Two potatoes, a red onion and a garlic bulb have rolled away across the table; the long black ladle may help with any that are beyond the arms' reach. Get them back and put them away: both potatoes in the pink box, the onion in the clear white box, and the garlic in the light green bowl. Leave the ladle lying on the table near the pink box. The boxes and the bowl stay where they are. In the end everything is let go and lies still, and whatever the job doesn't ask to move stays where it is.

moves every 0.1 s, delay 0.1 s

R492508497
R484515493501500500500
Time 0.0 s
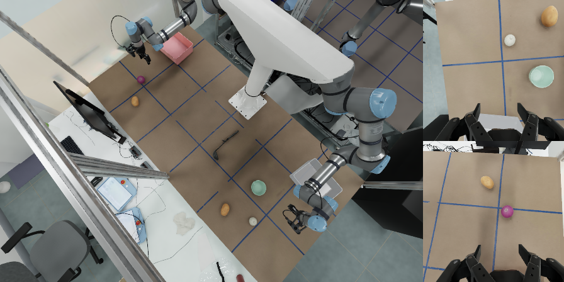C577 R359823502496599489424504565088 L642819203507600500436504577087

R469529487503500499500
R457540481505500498500
R446551477507500498500
R439558474508500497500
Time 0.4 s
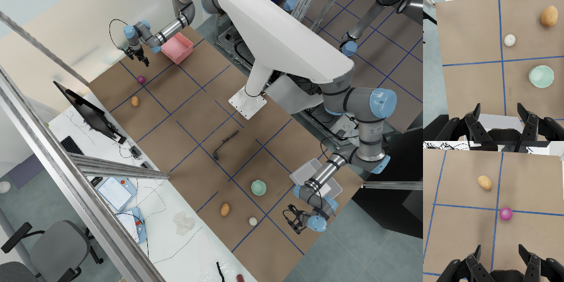C577 R353829500497600491424504565088 L642819203507600500436504577087

R441559474508500497500
R445558476507500498500
R457553480505499498500
R467548484503499499500
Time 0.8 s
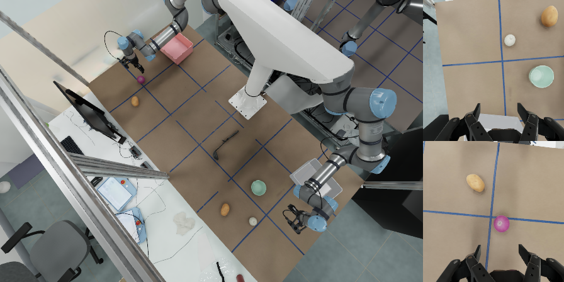C577 R339843494499600497424501565088 L642819203507600500436504577087

R479535489
R488523493
R494513496
R497506498
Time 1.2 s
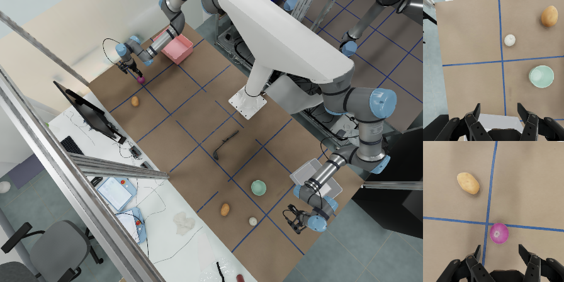C577 R332852491500600499424500565088 L642819203507600500436504577087

R498503498
R499501499
hold
hold
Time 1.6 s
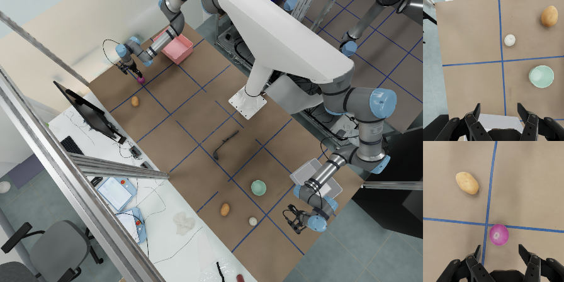C577 R332853491500600499424500565088 L642819203507600500436504577087

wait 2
R498511500
R495522500
R494535500
R494544500
R496546500
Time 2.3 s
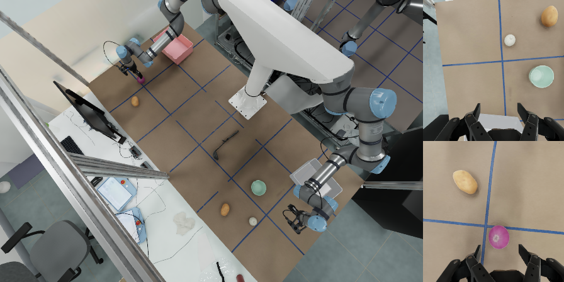C577 R331858490500600500424500565088 L642819203507600500436504577087

R498545500
R499539500
R500534501
R500525501501501500460
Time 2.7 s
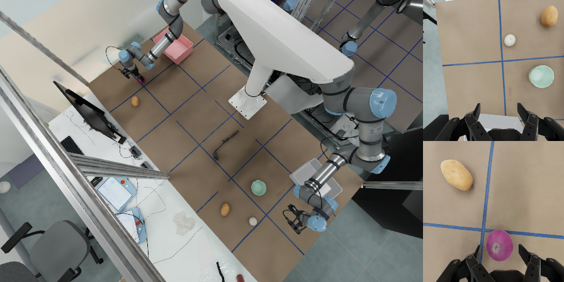C577 R330867490500600500424500565088 L642819203507600500436504577087

R500518501501501500460
R500511500501500500460
R500505500
R500501500500500500460
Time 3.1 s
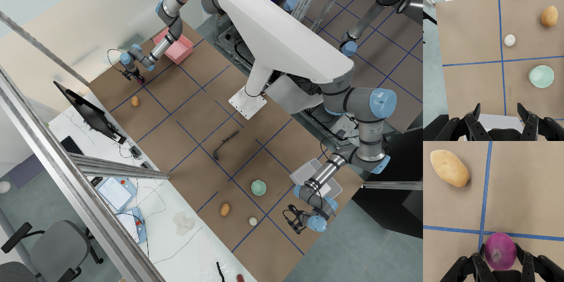C577 R330873490500600500424500565072 L642819203507600500436504577087

R501499501500500500460
R501490501500500500460
R501482501500500500460
R501469502
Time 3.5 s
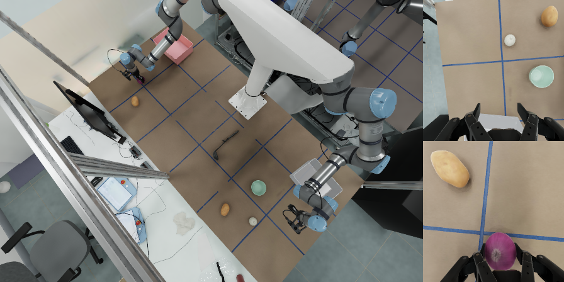C577 R330873490500600500424500565069 L642819203507600500436504577087

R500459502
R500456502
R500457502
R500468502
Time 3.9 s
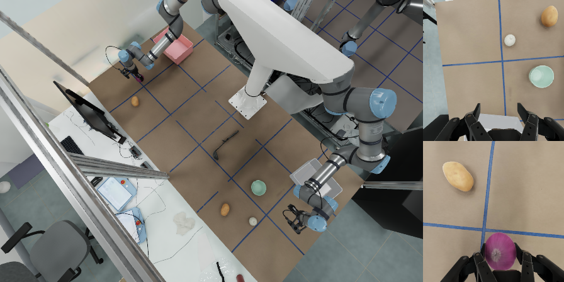C577 R330864490500600500424500565068 L642819203507600500436504577087

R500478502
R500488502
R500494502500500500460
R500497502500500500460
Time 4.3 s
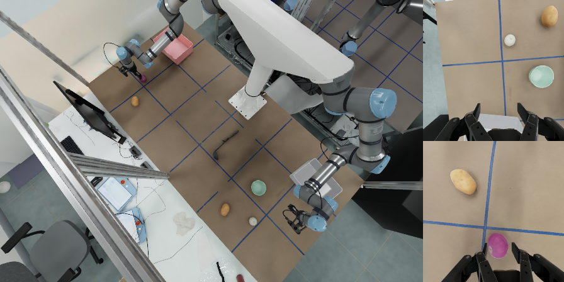C577 R330858490500600500424500565061 L642819203507600500436504577087

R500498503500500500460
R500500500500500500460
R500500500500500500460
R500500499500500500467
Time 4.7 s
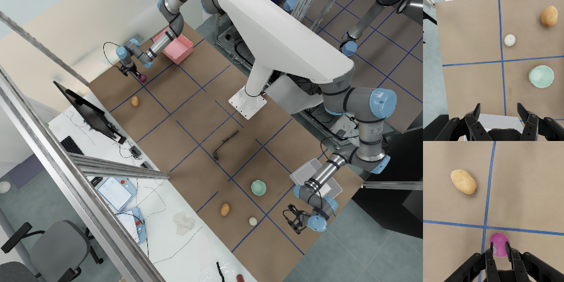C577 R330858490500600500424500565025 L642819203507600500436504577087

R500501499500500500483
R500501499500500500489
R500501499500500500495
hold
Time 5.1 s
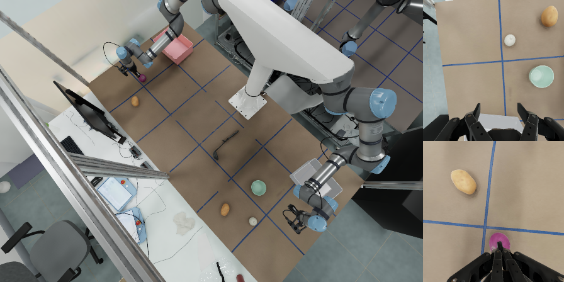C577 R330858490500600500424500565001 L642819203507600500436504577087

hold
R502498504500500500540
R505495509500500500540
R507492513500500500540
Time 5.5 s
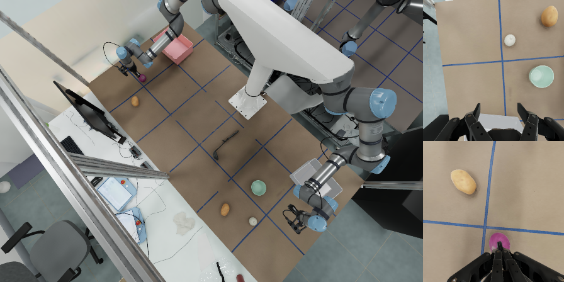C577 R330858490500600500424500565000 L642819203507600500436504577087

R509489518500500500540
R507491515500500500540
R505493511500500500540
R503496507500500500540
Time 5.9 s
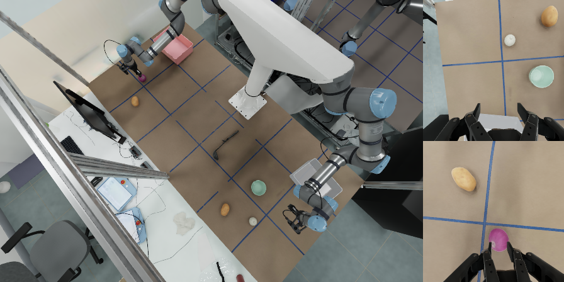C577 R332856493500600500424500565041 L642819203507600500436504577087

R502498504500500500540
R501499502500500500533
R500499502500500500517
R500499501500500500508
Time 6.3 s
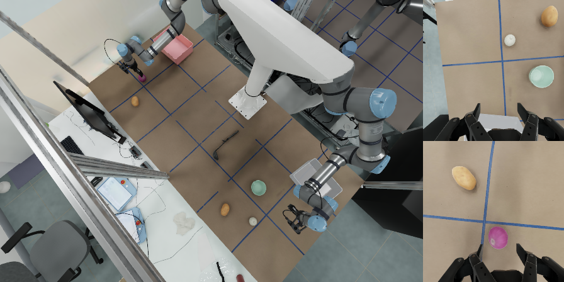C577 R333855494500600500424500565080 L642819203507600500436504577087

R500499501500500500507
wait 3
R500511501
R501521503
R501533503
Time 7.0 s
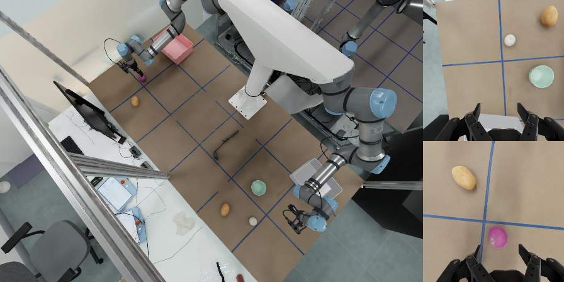C577 R333855495500600500424500565088 L642819203507600500436504577087

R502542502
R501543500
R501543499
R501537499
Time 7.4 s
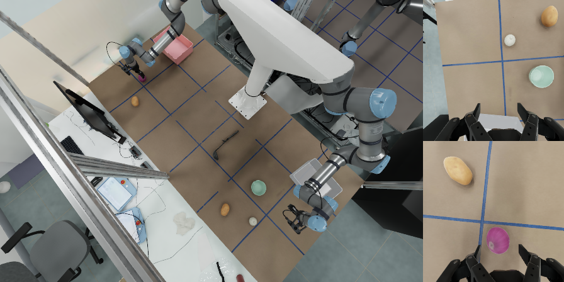C577 R333863496500600500424500565088 L642819203507600500436504577087

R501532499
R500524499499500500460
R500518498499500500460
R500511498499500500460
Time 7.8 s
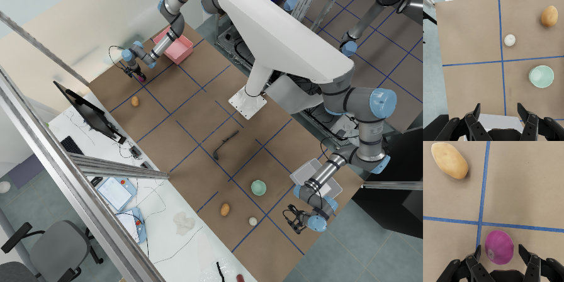C577 R333871496500600500424500565088 L642819203507600500436504577087

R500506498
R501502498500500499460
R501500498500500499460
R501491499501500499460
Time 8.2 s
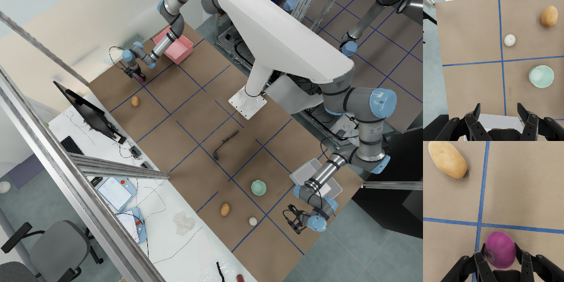C577 R333873496500600499424500565067 L642819203507600500436504577087

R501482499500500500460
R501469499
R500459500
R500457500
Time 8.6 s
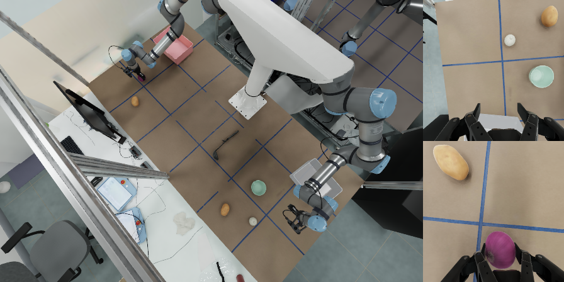C577 R333871496500600500424500565066 L642819203507600500436504577087

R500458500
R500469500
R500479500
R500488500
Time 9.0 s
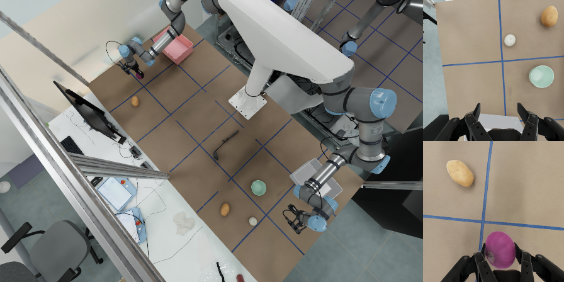C577 R333860496500600499424500565066 L642819203507600500436504577087

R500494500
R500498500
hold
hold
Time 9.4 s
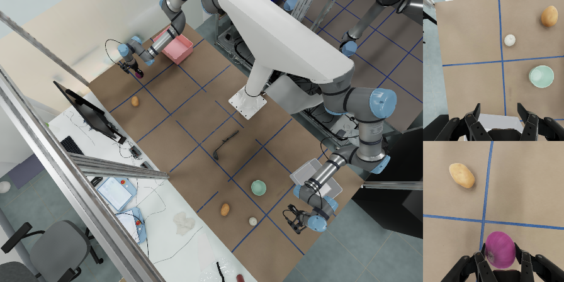C577 R333858496500600499424500565066 L642819203507600500436504577087

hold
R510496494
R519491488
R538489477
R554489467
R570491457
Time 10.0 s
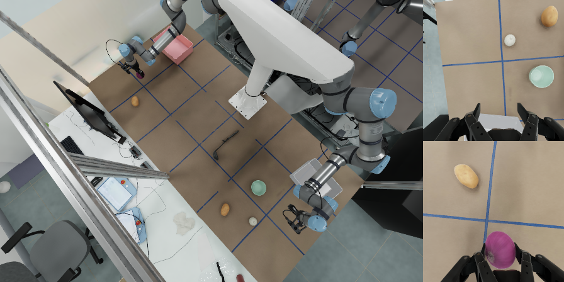C577 R337856493500600499424500565066 L642819203507600500436504577087

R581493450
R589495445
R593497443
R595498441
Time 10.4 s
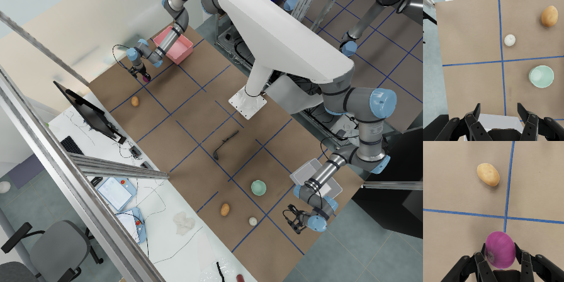C577 R355854482500600499424500565066 L642819203507600500436504577087

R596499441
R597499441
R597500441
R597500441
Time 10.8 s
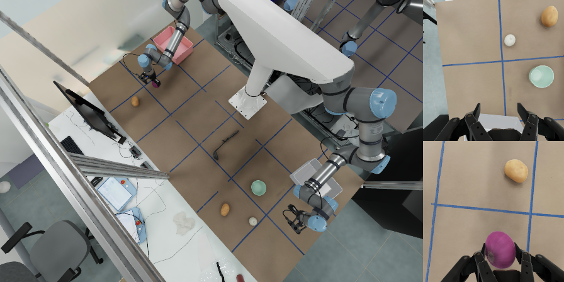C577 R378853467500600499424500565066 L642819203507600500436504577087

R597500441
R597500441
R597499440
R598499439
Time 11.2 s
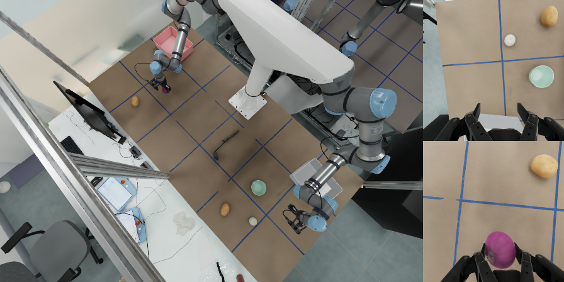C577 R401853453500600499424500565066 L642819203507600500436504577087

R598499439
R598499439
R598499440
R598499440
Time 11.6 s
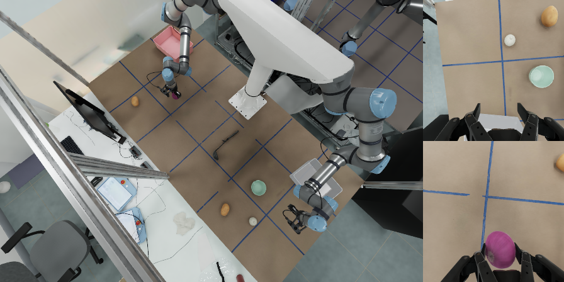C577 R421853441500600499424500565066 L642819203507600500436504577087

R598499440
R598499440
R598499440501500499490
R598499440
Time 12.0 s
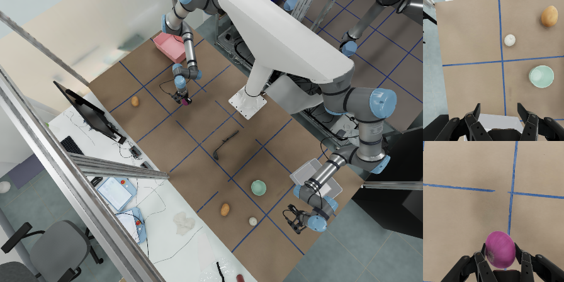C577 R447853425500600499424500565066 L642819203507600500436504577087

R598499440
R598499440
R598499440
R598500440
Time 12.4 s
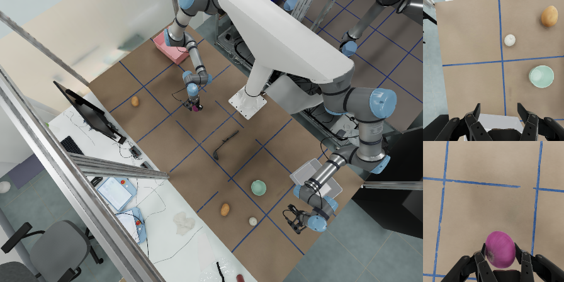C577 R470853410500600500424500565066 L642819203507600500436504577087

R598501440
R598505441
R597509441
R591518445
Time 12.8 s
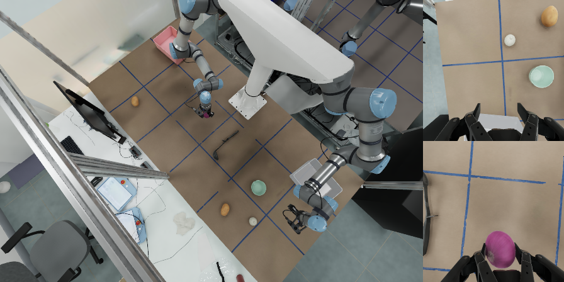C577 R493853396500600500424500565066 L642819203507600500436504577087

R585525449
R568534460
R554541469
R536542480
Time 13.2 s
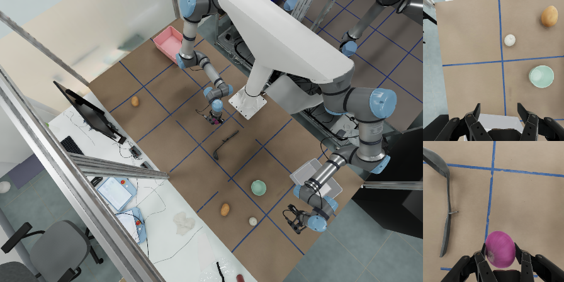C577 R513859384500600500424500565066 L642819203507600500436504577087

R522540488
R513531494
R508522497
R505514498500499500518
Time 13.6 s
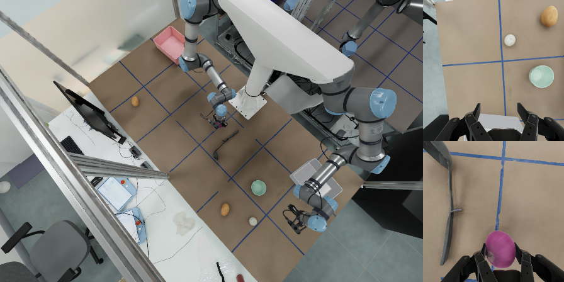C577 R519868380500600500424500565066 L642819203507600500436504577087

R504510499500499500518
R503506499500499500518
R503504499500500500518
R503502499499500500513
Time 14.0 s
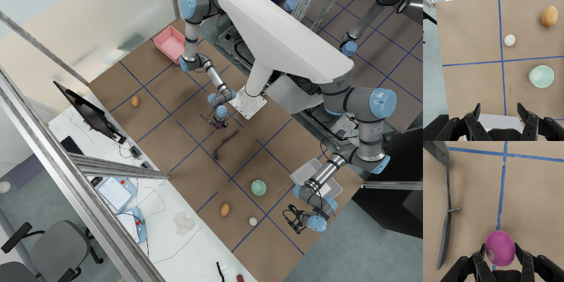C577 R519871380500600501424500565077 L642819203507600500436504577087

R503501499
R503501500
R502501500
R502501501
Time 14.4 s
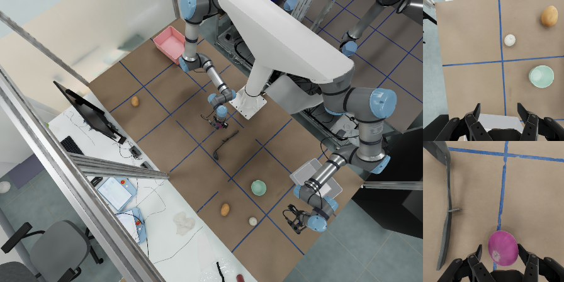C577 R520871379500600500424500565084 L642819203507600500436504577087

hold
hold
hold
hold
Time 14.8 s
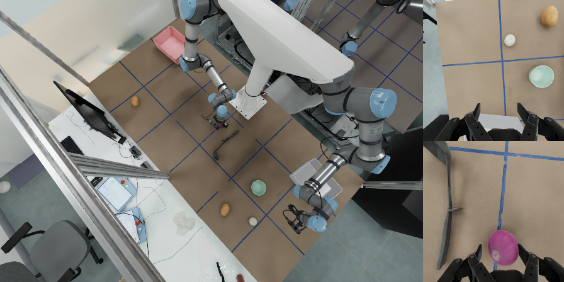C577 R520871380500600500424500565084 L642819203507600500436504577087

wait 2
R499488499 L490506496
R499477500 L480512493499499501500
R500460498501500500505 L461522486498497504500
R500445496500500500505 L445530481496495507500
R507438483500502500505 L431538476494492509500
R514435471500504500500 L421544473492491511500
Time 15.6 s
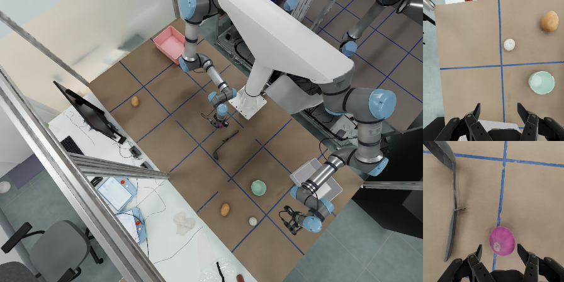C577 R520865380500600500424500565084 L636823201505600499435504576087

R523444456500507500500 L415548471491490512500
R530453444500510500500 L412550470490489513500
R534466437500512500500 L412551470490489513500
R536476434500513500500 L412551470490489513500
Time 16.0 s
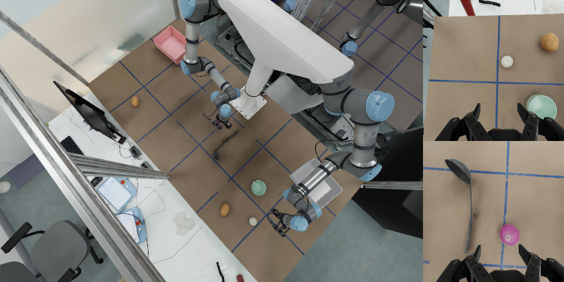C577 R525851373500600500426500567088 L617833194497600492429503570087

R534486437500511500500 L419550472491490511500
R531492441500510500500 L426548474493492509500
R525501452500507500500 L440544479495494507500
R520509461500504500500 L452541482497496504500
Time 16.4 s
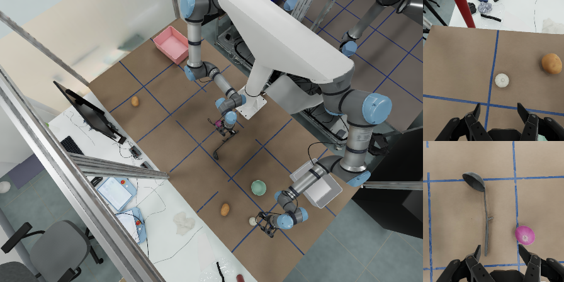C577 R534846356500600500434500575088 L595847186487598483422501563087

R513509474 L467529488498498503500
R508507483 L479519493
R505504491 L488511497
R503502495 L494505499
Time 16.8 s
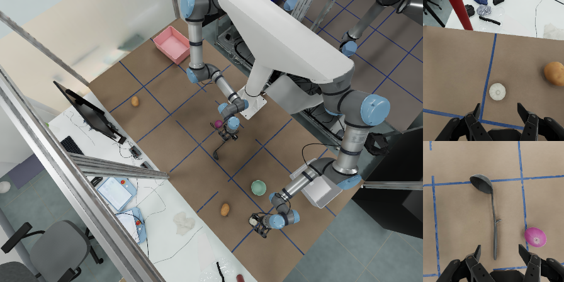C577 R538848349500600501436500577088 L586855182485597481421500561087

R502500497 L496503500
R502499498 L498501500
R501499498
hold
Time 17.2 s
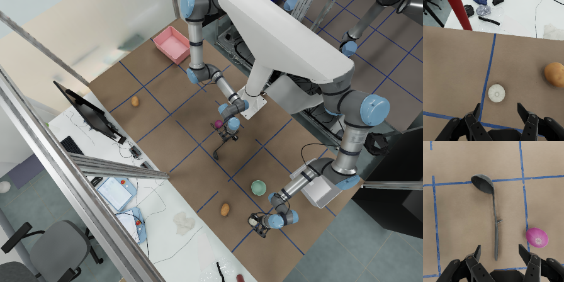C577 R538849348500600500436500577088 L585856182485597480421500561087

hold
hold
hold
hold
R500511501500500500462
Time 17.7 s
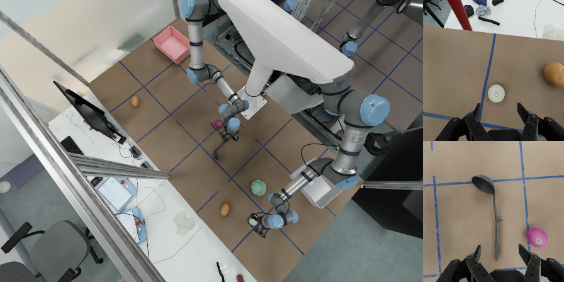C577 R538848348500600500436500577088 L585856182485597480421500561087

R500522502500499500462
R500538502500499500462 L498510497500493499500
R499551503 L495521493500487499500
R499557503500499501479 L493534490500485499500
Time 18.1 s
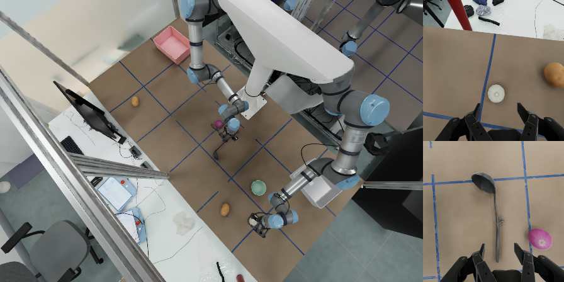C577 R539851348500600500435500576072 L585856182485597480420500561087

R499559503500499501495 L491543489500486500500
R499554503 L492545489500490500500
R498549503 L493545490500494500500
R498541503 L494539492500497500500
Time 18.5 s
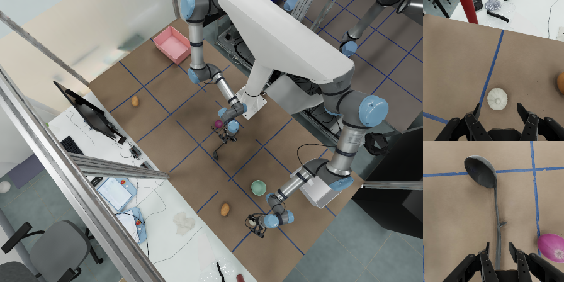C577 R539865348500600500435500576050 L583865179488597479413500550087

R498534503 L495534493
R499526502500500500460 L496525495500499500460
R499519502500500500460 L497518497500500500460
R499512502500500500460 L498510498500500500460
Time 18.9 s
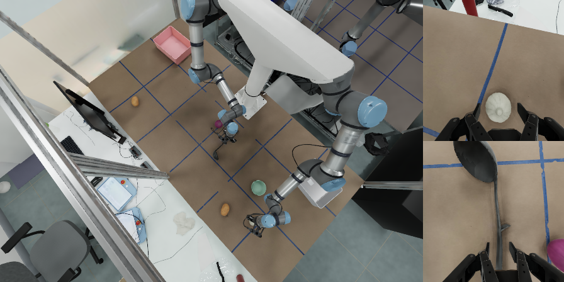C577 R538873348500600500435500576050 L582874177488597478413500548087

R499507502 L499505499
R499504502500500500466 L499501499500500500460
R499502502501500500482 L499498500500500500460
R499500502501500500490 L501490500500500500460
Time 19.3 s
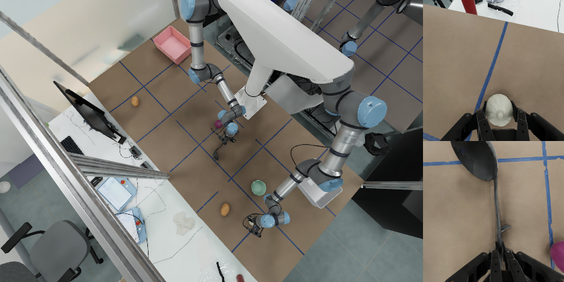C577 R538875348500600499434500576011 L582875177488597478413500549058

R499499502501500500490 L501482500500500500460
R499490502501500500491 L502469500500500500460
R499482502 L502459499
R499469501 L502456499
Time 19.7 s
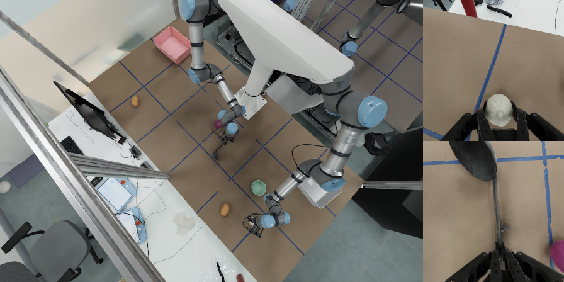C577 R539875348500600500434500576010 L581872177488597478413500549058

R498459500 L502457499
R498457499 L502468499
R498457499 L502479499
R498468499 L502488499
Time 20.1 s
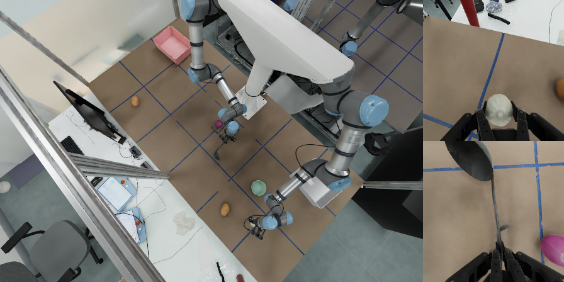C577 R539867349500600500434500575009 L581862177488597478413500549058

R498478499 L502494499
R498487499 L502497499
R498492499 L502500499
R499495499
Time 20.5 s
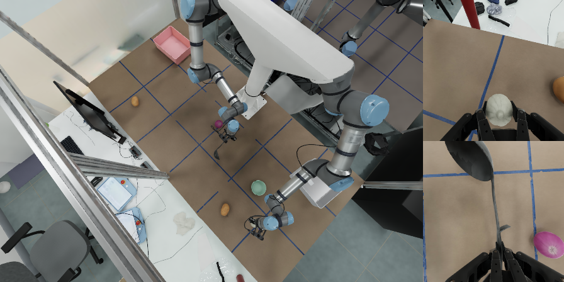C577 R538861349500600501434500576009 L582859177488597478413500549058

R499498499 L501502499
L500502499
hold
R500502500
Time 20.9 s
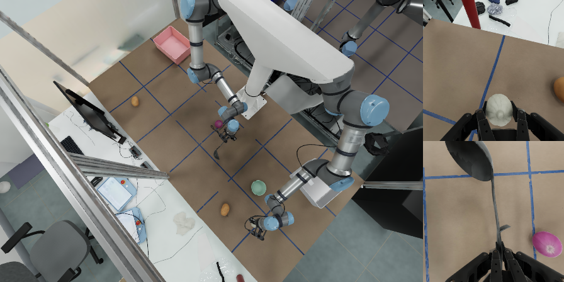C577 R538859349500600500434500576009 L582859177488597478413500549058

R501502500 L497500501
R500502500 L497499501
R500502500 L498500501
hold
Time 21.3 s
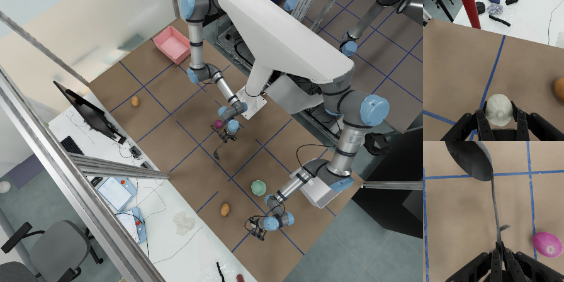C577 R538859348500600500434500576009 L582860177488597478413500548058

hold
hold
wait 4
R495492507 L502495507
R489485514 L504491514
